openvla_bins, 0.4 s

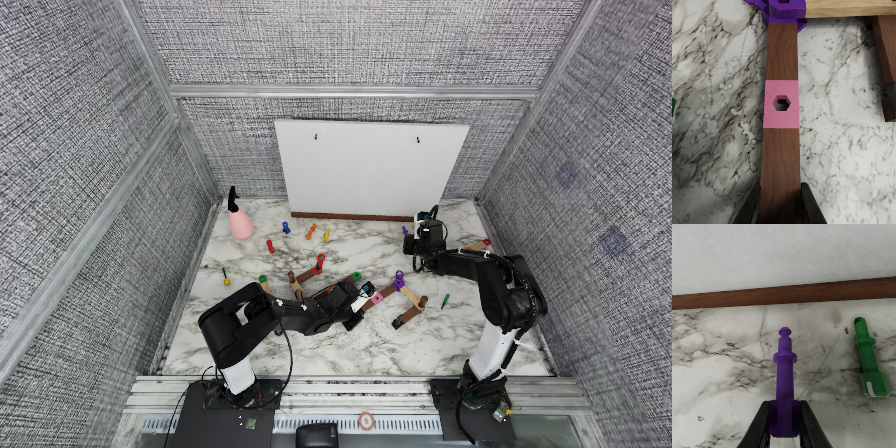R 267 58 1018, -16 -19 97, 98 10 18, 19. L 77 274 897, 57 18 80, 55 65 -53, 26. Camera 886, 0 -64 -77

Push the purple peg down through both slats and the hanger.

122 137 110 93 114 166 16 128 128 128 128 128 128 0
